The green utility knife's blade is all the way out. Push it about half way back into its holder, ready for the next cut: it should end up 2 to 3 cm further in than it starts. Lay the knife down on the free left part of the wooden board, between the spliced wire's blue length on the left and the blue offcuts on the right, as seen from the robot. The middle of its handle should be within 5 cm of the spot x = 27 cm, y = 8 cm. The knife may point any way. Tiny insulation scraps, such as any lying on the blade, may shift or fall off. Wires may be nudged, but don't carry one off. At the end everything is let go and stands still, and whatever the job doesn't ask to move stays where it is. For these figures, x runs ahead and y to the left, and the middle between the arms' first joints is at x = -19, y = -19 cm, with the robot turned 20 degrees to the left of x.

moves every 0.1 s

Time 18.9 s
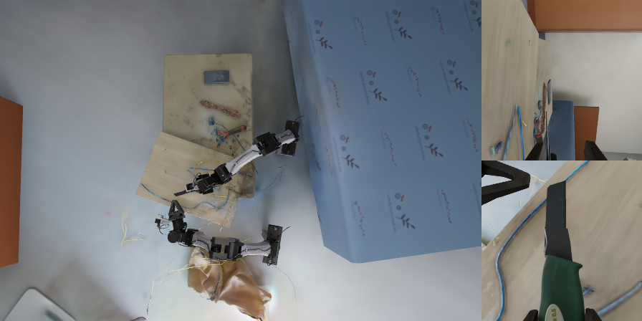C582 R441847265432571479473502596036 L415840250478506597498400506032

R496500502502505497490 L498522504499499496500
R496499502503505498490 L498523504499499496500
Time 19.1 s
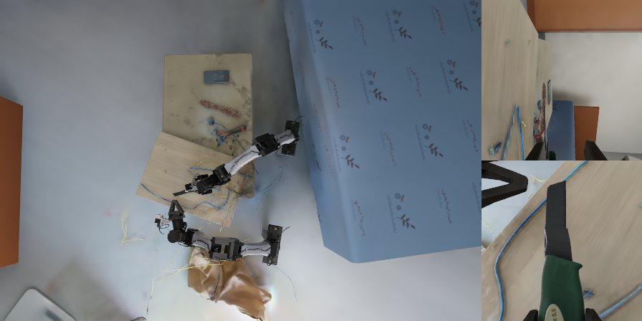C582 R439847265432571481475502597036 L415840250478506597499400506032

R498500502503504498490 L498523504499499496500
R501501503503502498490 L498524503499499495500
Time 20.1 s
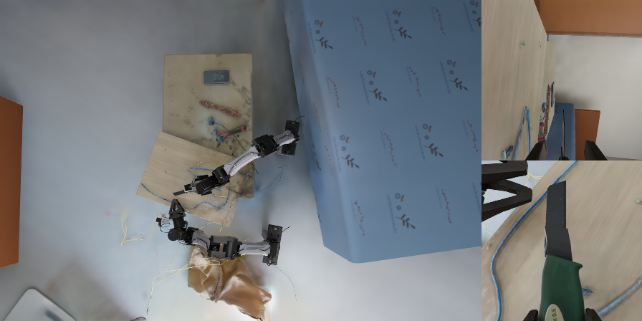C582 R440847265433573484477500597036 L414846251477508597495400507032

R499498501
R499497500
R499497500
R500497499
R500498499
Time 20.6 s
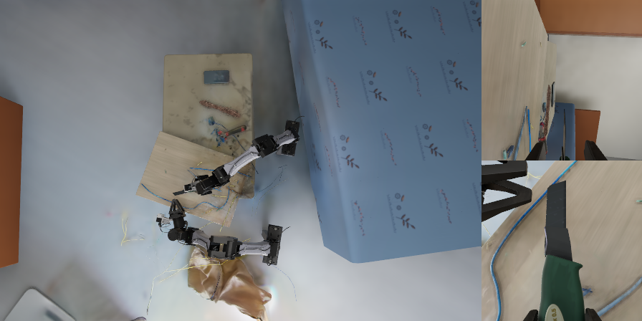C582 R440847265433573484477500597036 L414846251477508597494400507032

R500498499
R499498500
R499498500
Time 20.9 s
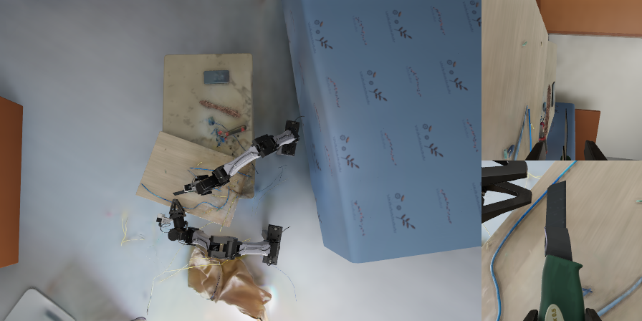C582 R440847265433573484477500597036 L414847251477508597494400507032

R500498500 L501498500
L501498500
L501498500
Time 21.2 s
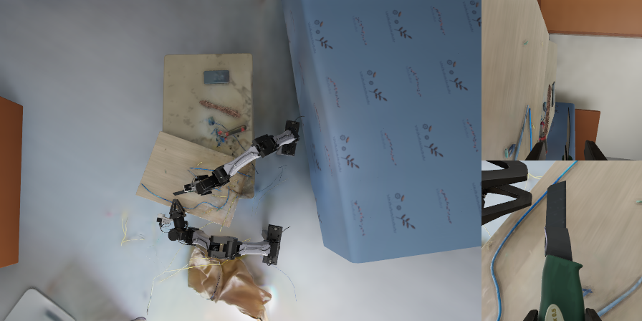C582 R439847265433573484477500597036 L414847251477508597494400507032

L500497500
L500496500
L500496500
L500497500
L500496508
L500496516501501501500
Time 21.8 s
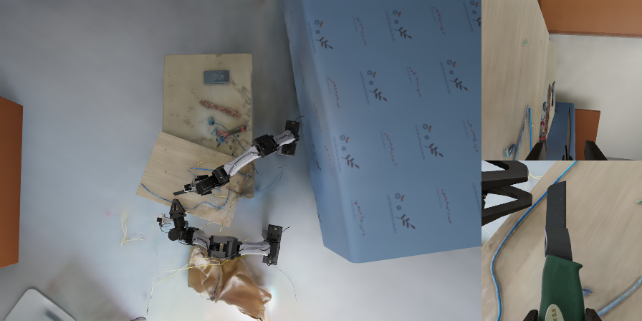C582 R439847265433573484477500597036 L415847251477508597494400507032

L500497522
L498496525502500501500
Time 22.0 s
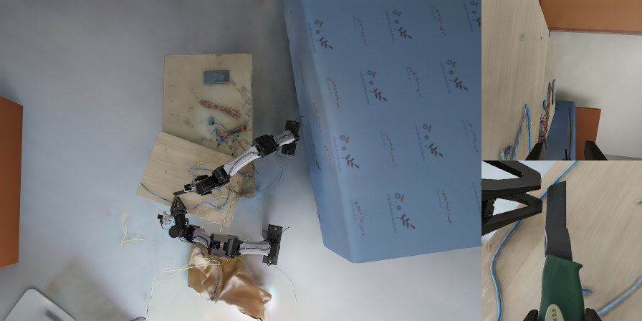C582 R439847265433573484477500597036 L416847255479509597494400507032

L495496516
L492496507502498501500
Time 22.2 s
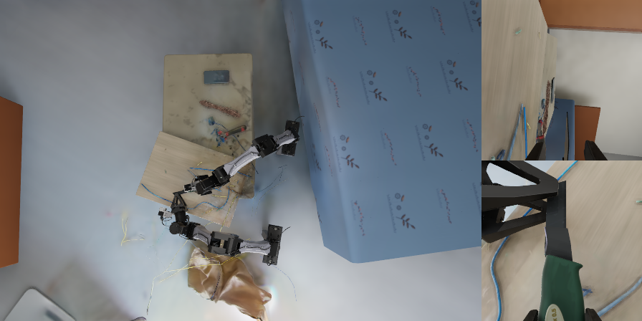C582 R439847265433573484477500597036 L417847259480509598493401507032

L491498500502497502500
L491498498502497502500
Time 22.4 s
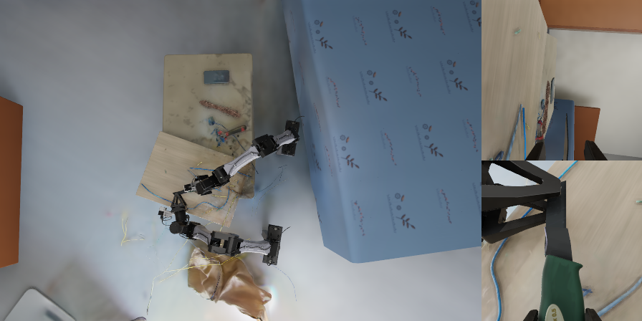C582 R439847265433573484477500597036 L417846259479509597493401507032

L491498498502498502492
L492499497502498502492
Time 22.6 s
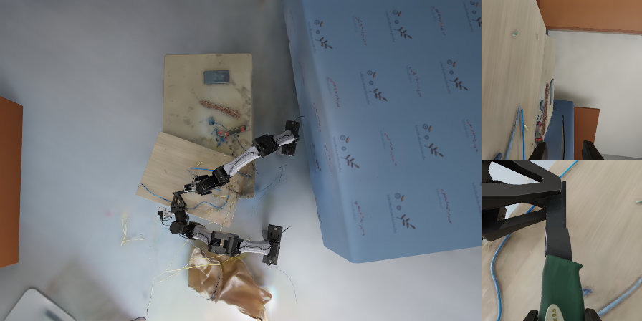C582 R439847265433573484477500597036 L416845259479508597494400506026

L493500498501499502490
L496503498501499501494
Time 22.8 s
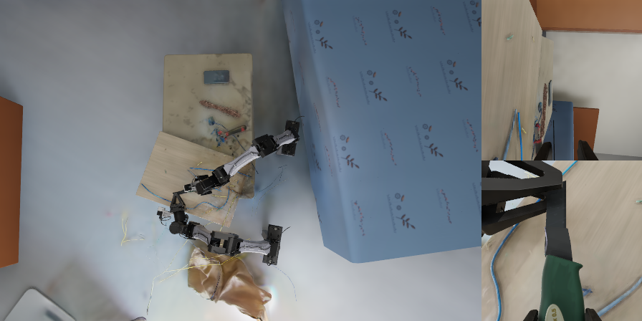C582 R439847265433573484477500597036 L415845259478507597495400506020

L497506498500499499491
L498504497500499499493
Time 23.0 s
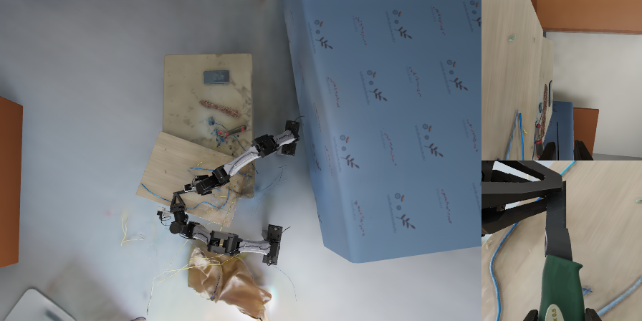C582 R440848265434573484477500597036 L415846259478507597495400505014

R499498499 L499502497500499499484
R499497499 L499500498500500500488
